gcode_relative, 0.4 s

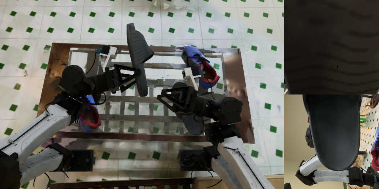R 189 -83 265, 25 97 8, 15 5 -99, 95. L 251 -1 274, 22 -97 1, -17 -2 99, 77. Camera -7 -10 850, 32 -1 -95, 0 -100 1

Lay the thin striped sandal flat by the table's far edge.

T1 G91 G1 X0.4 Y-1.5 Z-1.9 A-0.3 B0.0 C-0.1 S94.6
T2 G91 G1 X0.5 Y0.0 Z-1.0 A0.0 B0.1 C-0.1 S37.3
